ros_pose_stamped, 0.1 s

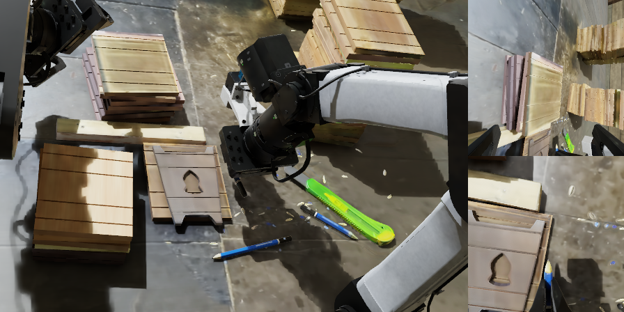R 293 -148 47, 30 5 -95, 12 -99 -1, 7. L 451 68 135, 51 -66 -55, 10 -59 80, 94. Camera -252 200 738, 59 -37 -72, -23 -93 28
right_pose: {position: {x: 0.2933, y: -0.1485, z: 0.0466}, orientation: {x: -0.986, y: -0.059, z: -0.152, w: 0.015}}
right_gripper: {position: 0.0072}
left_pose: {position: {x: 0.4510, y: 0.0682, z: 0.1354}, orientation: {x: 0.865, y: 0.163, z: 0.216, w: 0.422}}
left_gripper: {position: 0.0939}

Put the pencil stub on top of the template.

right_pose: {position: {x: 0.2957, y: -0.1338, z: 0.0509}, orientation: {x: -0.988, y: -0.001, z: -0.157, w: 0.002}}
right_gripper: {position: 0.0000}
left_gripper: {position: 0.0945}
